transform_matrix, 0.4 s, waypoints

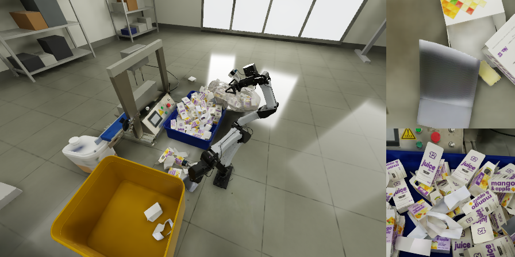R 143 -224 440, 85 -2 -53, 2 -100 7, 95. L 153 379 127, 42 3 -91, -1 -100 -4, 50. Camera -44 810 1017, 30 -65 -70, -91 -42 0
right matrix: 0.530 0.025 0.848 0.143 0.075 -0.997 -0.018 -0.224 0.845 0.073 -0.530 0.440; gripper: 0.095
left matrix: 0.906 -0.012 0.424 0.153 -0.027 -0.999 0.029 0.379 0.423 -0.038 -0.905 0.127; gripper: 0.050

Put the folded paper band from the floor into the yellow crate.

right matrix: 0.530 0.025 0.848 0.143 0.076 -0.997 -0.018 -0.224 0.845 0.074 -0.530 0.440
left matrix: 0.778 -0.153 0.609 0.156 -0.220 -0.975 0.036 0.382 0.588 -0.162 -0.792 0.097
